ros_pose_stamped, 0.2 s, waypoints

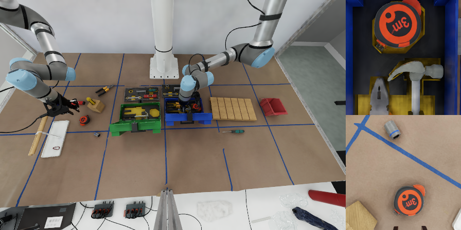R 491 -584 107, 0 0 -100, 51 -86 0, 34. L 455 124 41, 0 0 -100, 100 0 0, 10. Camera 856 -3 807, -42 7 -91, 6 100 5
right_pose: {position: {x: 0.4911, y: -0.5841, z: 0.1070}, orientation: {x: 0.964, y: 0.266, z: -0.002, w: 0.001}}
right_gripper: {position: 0.0341}
left_pose: {position: {x: 0.4550, y: 0.1242, z: 0.0413}, orientation: {x: -0.708, y: -0.707, z: 0.001, w: 0.002}}
left_gripper: {position: 0.0103}

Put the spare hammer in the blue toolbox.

right_pose: {position: {x: 0.4907, y: -0.5842, z: 0.1076}, orientation: {x: 0.964, y: 0.266, z: 0.000, w: -0.002}}
right_gripper: {position: 0.0337}
left_pose: {position: {x: 0.4545, y: 0.1249, z: 0.0328}, orientation: {x: -0.708, y: -0.706, z: 0.000, w: 0.003}}
left_gripper: {position: 0.0000}
